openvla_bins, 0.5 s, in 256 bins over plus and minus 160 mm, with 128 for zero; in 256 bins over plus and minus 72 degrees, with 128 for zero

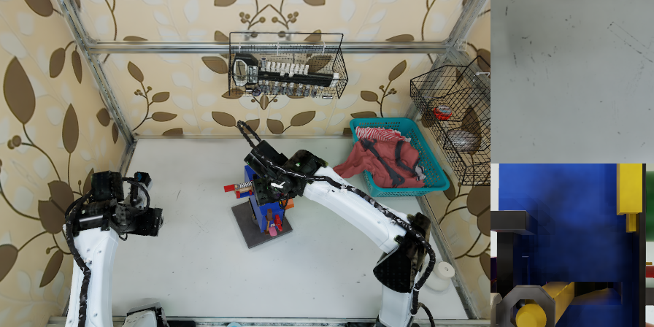R 66 82 800, -11 24 97, 96 -21 17, 58. L -264 150 760, 9 21 97, 99 11 -11, 78. Camera 893, -2 -63 -78

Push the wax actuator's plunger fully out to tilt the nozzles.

132 127 129 128 128 128 128 128 128 128 128 128 128 212
